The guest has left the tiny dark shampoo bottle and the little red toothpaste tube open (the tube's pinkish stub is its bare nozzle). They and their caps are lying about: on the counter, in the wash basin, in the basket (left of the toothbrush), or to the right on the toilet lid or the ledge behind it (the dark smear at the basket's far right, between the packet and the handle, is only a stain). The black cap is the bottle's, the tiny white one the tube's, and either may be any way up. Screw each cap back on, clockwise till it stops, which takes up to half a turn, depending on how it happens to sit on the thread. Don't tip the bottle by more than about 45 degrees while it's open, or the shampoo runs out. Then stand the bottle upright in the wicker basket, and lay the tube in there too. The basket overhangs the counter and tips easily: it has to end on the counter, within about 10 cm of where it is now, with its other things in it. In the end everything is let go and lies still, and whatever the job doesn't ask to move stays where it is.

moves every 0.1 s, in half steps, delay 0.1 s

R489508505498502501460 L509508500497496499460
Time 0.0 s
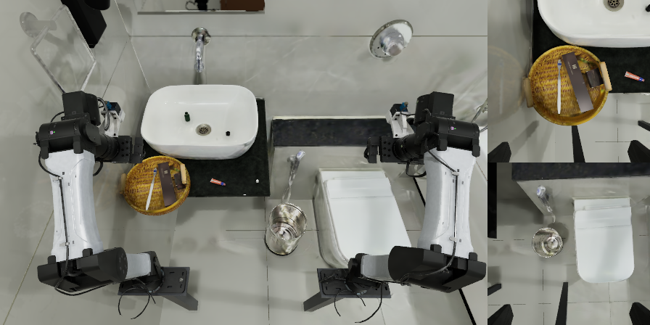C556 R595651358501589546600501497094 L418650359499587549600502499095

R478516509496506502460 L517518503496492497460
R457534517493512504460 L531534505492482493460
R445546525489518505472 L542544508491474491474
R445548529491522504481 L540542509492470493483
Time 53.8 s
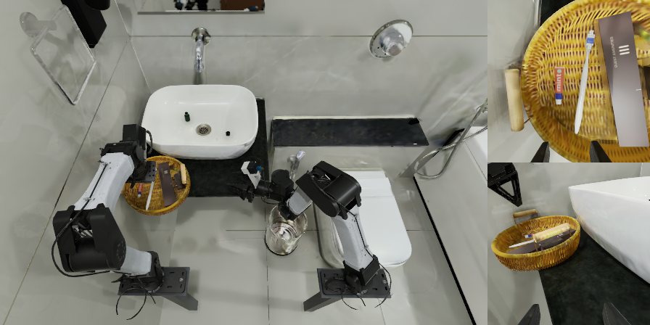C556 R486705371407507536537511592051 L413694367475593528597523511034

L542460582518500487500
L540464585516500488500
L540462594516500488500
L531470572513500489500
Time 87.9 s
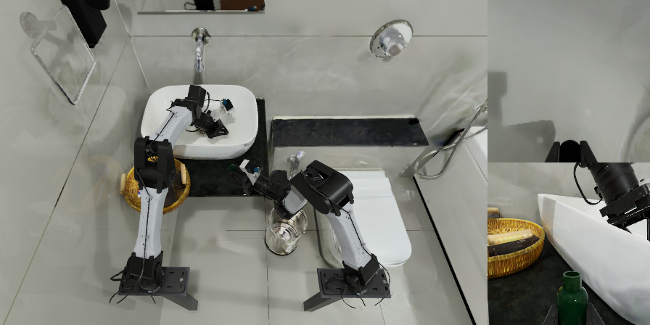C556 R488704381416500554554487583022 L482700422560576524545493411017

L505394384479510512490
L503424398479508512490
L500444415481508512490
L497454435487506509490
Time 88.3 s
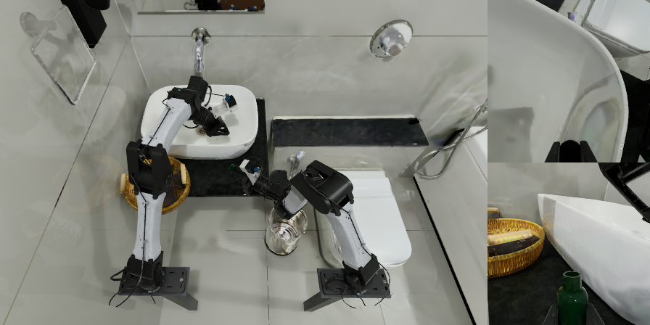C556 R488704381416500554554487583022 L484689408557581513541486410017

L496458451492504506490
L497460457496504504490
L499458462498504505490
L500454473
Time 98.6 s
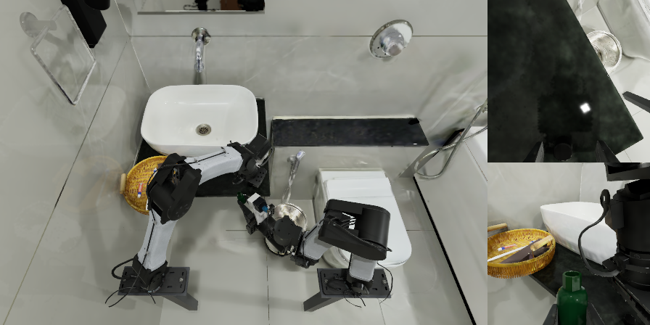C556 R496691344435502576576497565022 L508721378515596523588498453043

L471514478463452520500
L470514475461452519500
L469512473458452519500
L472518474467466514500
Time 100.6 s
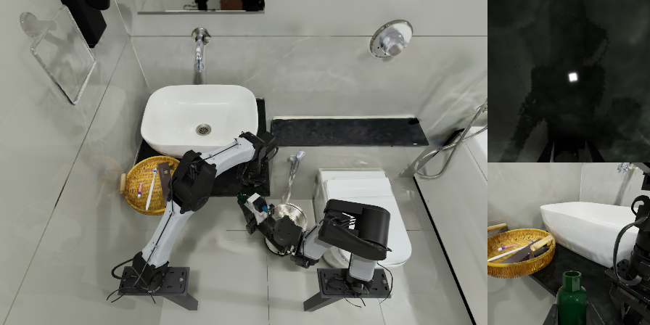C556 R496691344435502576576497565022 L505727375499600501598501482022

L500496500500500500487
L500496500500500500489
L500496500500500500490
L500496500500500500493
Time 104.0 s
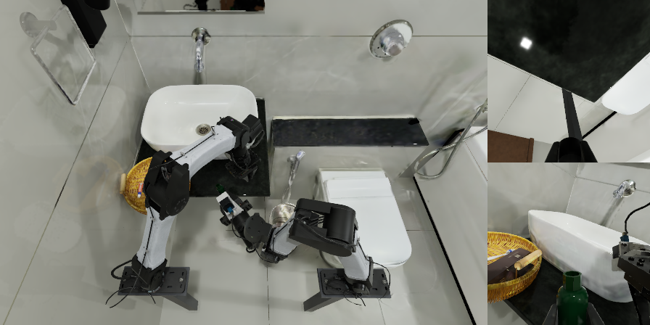C556 R479688354449491586584471547022 L502702370522597492576488563017

R471498563517508498490 L481444516488464490490
R469510564513506496490 L478450513488466490490
R467520568513504494490 L470452517487464491490
R468522562512504492490 L472456516489468492490
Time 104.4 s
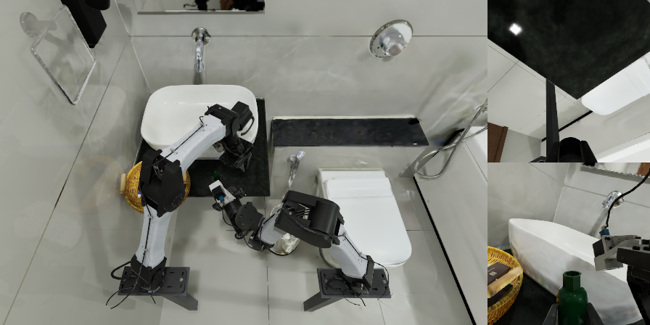C556 R474687365454484587586468540022 L498695375528596492562488578017

R475526568512504492490 L455456518489468492490
R476528570511504490490 L442460513489466492490
R476528565511504490490 L442462509489470492490
R480532559508504489490 L434454510493470490490
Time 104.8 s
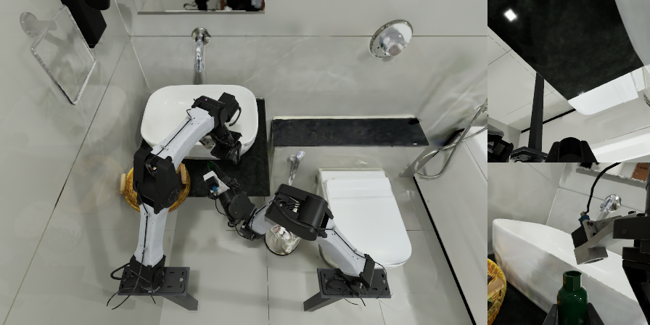C556 R471688376457480588587464534022 L489691381532594493546491588017

R483534551506502490490 L431450505493470490490
R484536548505502488490 L428450502493470490490
R487536542504502489490 L423452502493470490490
R491536531502500490490 L431458501493472490490
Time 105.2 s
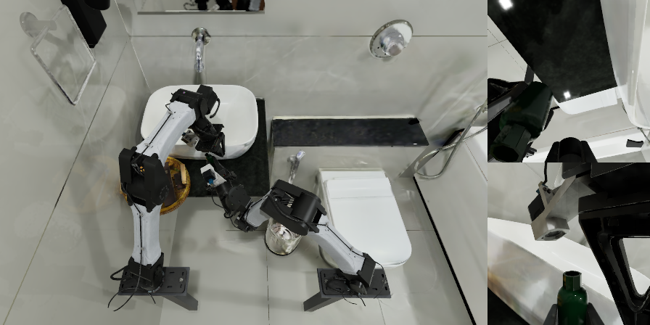C556 R470689383459477588587461530022 L477686385537593496530492595017

R493532521500500491490 L441462498493476490490
R493530517501500493490 L453466494494482492490
R498524519 L468472489496488496490
R502522517 L473478486494488496490
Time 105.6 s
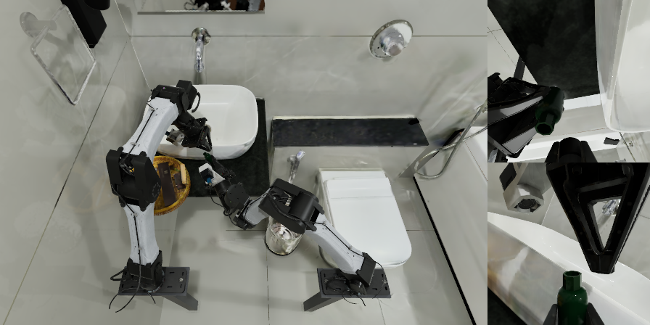C556 R468691385457477587586459531022 L468683387540591498518494598017

R505524515 L481480489497490495490
R504526512 L481480494499488494490
R503526510 L481482494499490494490
R504526512 L483484493500490496490
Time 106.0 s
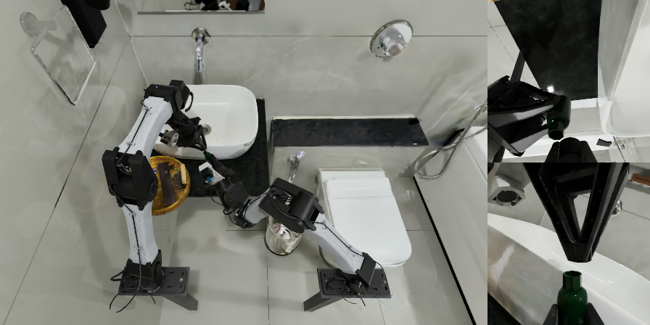C556 R468691385458477588586459530022 L464683388541591498512496599017

R503522510 L491486491500494496490
R504510507 L499492489500496496490
L504496489
R500494500 L505500491
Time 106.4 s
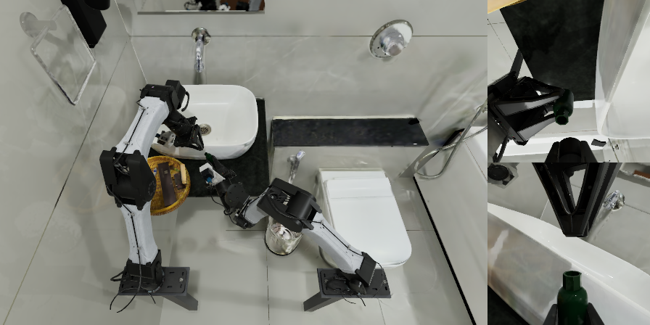C556 R468694387458478588585457530022 L463684388542591498510498600017

R499496498 L505494493
R499496498 L504488496504498496490
R499496498 L504484496504498496490
L504484494504498496490
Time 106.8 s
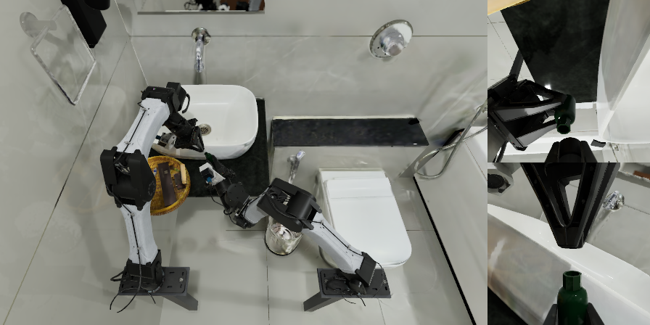C556 R468694387458478588585457530022 L463685388542591498509498600017

L505484491
L503484492
L504484494
L503490496
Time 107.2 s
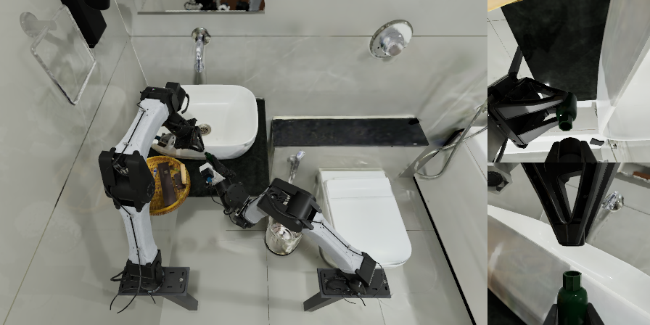C556 R468694387458478588586458530022 L463683387543590500508497600017

hold
L500504500
L500504500
hold
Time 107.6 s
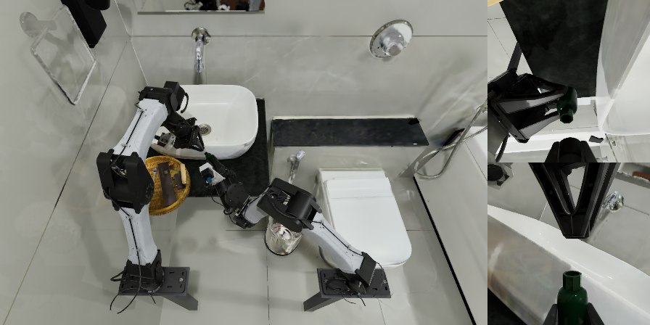C556 R468694387458478588586458530022 L463683387544590500508496600017

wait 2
L500508500
L502512499
L504516498
L504514498
L506514499
L506508499
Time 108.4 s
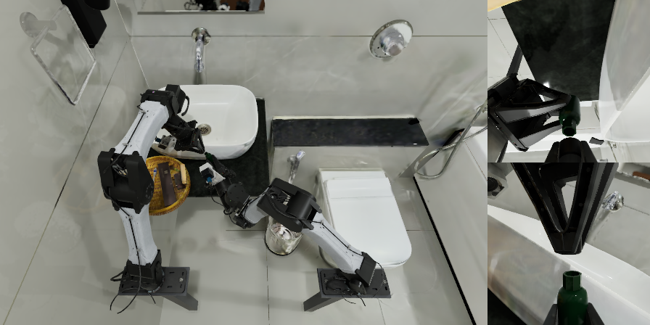C556 R468694387458478588586458530022 L463686386543590498508498600017

L507504501
L507500501
L505498502
L504496500
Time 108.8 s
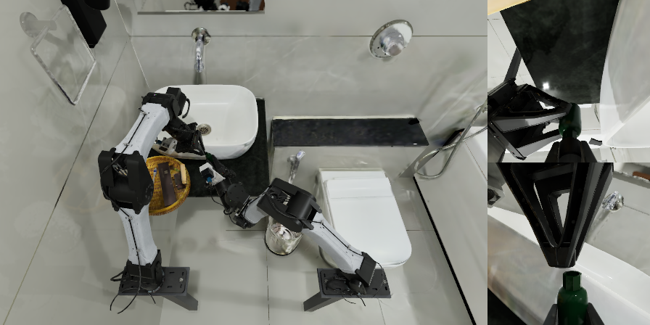C556 R468694387458478588586458530022 L463688386544590499507498600017

L504494500
L504492498
L504492498
L503492496
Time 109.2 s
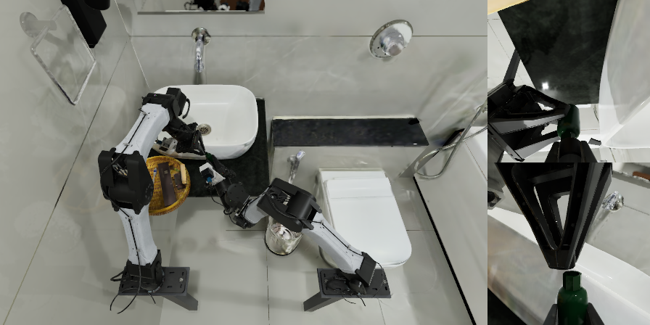C556 R468694387458478588586458530022 L463688387544590499507497600017

L503494496
L504496498
L502500499
hold
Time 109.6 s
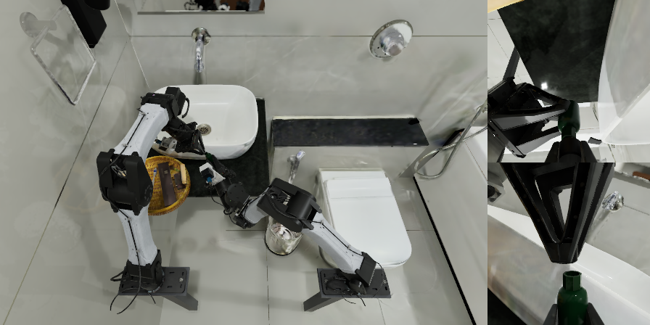C556 R468694387458478588586458530022 L463687386544590500507496600017

hold
L504502500499502503490
L504502500
L506504499
L506506499
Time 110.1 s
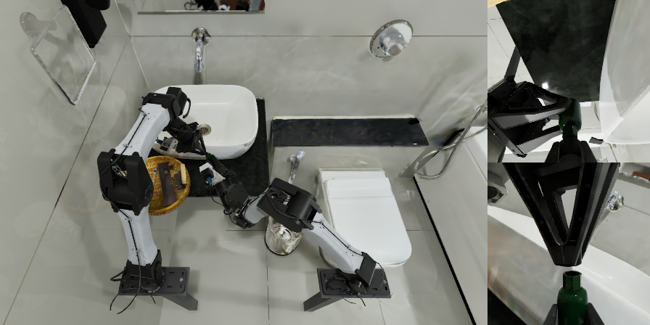C556 R468694387458478588586458530022 L465687386544590500508496600017

L505512502
L505518502
L504518503
L502518504
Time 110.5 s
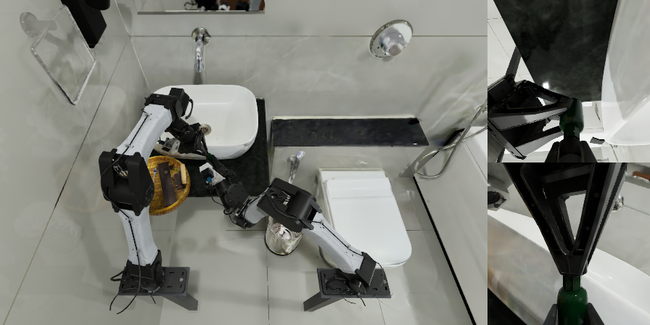C556 R469694387459478588586458529022 L466689386544590500508496600017

L504518500
L504518500
L504516498
L504514498
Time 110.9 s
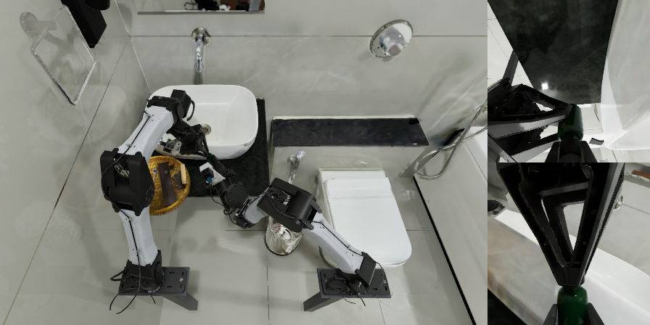C556 R469694387459478589586458529022 L466690386544590500508496600017

L504512498
R499496498 L503510496
R499496498 L503510496
R499496498 L503510496
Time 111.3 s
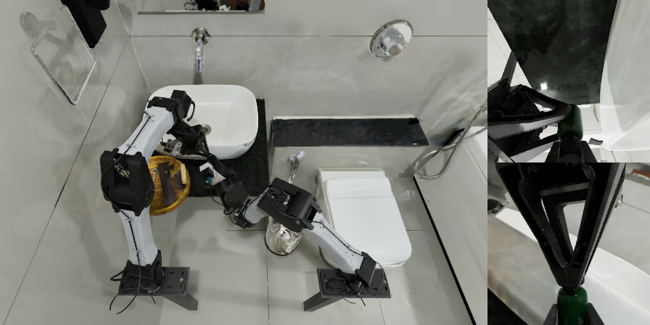C556 R469694387459479589586457529022 L467690387544590501507495600017

R499496498 L500510496
R499496498 L500510496
R499496498 L500510496
R499494498 L500508496
R496494497 L500508496
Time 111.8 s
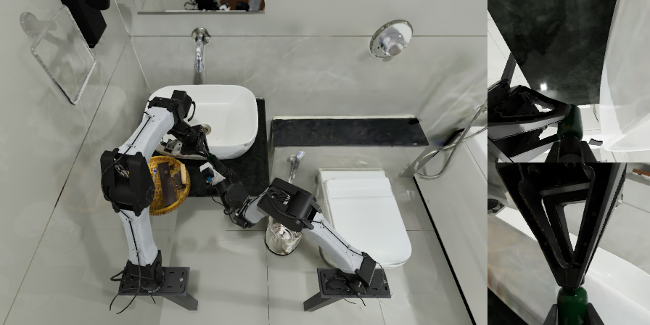C556 R469695387459479589586457529022 L467691387543590501508495600017

R497494499 L500506496
R499494498 L500506496
R499494498 L500506496
R499494498 L500506496
R499494498 L500506496
R499494498 L500506496
R499494498 L500506496
R499494498 L500506496
R499494498 L500506496
R499494498 L500504496
R500492500 L500504496515540499509
R500494500 L501504497534580501500
R500494500 L501504497552612501500
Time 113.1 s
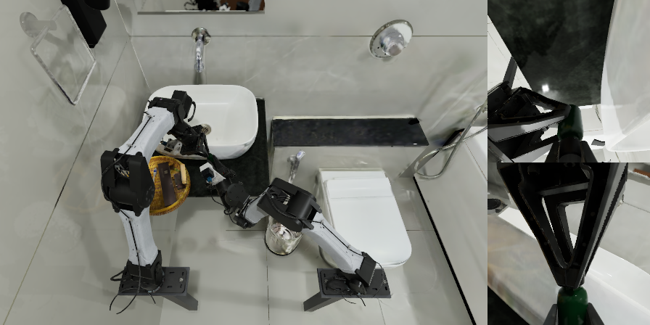C556 R469695387459479589585457529022 L467691387543590501520489597017

R499494498 L501504497559628502500
R500494500 L501504497563636502500
R500494500 L501504497565642501500
R500494500 L501504497567644500500
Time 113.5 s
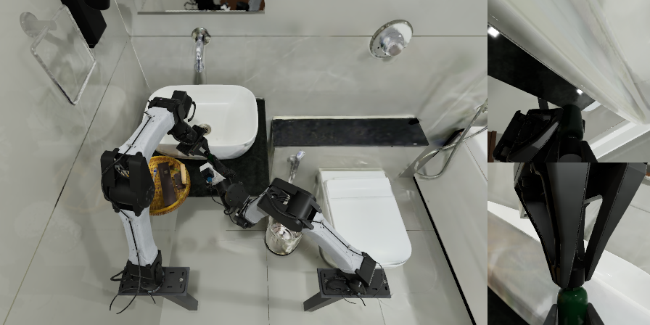C556 R469695387459479589585457529022 L466691386542591502571466562017

R500494500 L501504497567646500500
R500494500 L502504499567646500500
R501496502 L502504499569646499500
L503504501569646499500
